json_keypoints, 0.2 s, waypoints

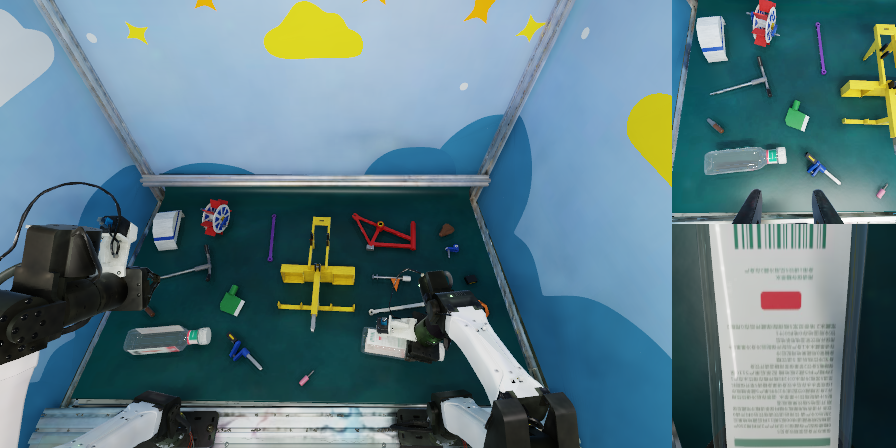R 163 -247 60, 0 25 -97, 98 -18 -5, 49. L 189 279 353, 62 -3 -78, -1 -100 3, 31. Camera -99 -61 871, 63 -1 -78, -1 -100 0
{"right": {"points": [162.8, -277.1, 175.9, 128.8, -241.0, 61.2, 197.1, -253.5, 58.1]}, "left": {"points": [114.5, 282.7, 447.1, 189.1, 253.4, 354.2, 189.5, 304.2, 352.5]}}

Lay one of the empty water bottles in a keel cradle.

{"right": {"points": [174.1, -262.7, 192.1, 146.7, -225.3, 76.3, 207.7, -255.8, 72.1]}, "left": {"points": [114.4, 282.7, 447.1, 188.9, 253.9, 354.1, 189.3, 304.2, 352.4]}}
